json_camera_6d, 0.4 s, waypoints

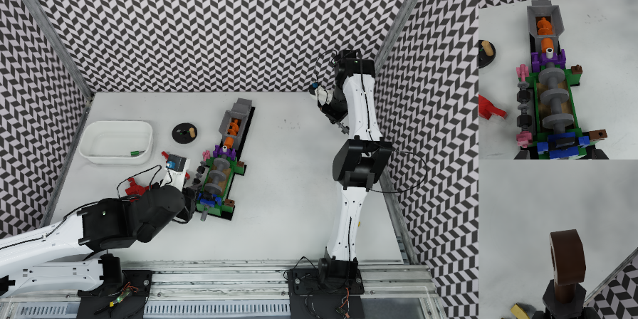R 321 -138 929, 16 36 92, 71 -69 15, 22. L -122 65 701, 37 -38 85, 92 29 -27, 39. Camera 880, 1 -52 -85
{"right": {"position": [0.321, -0.138, 0.929], "rotation": [-0.691, -0.624, 0.364, 0.705, -0.693, 0.152], "gripper": 0.022}, "left": {"position": [-0.122, 0.065, 0.701], "rotation": [0.148, -0.878, -0.456, 0.918, 0.294, -0.268], "gripper": 0.039}}

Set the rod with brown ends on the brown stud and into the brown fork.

{"right": {"position": [0.181, -0.132, 0.827], "rotation": [-0.508, -0.856, 0.093, 0.808, -0.437, 0.395], "gripper": 0.000}, "left": {"position": [-0.083, 0.011, 0.678], "rotation": [-0.036, -0.953, -0.301, 0.908, 0.095, -0.408], "gripper": 0.039}}
